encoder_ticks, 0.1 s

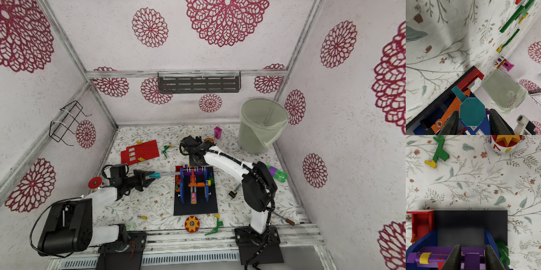R joints 42 106 88 -53 15 40, 341 -50 142, 42 1 -91, 2 -100 0, 27. L joints 4 79 23 9 44 -88, 293 207 82, 53 -67 -52, 71 2 71, 32. Camera -116 -46 884, 65 -3 -76, -4 -100 0
2530,3260,3044,1444,2219,2498,27,2095,2946,2308,2146,2551,1052,32

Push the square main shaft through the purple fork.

2530,3260,3044,1444,2219,2498,28,2094,2947,2308,2155,2519,1051,32
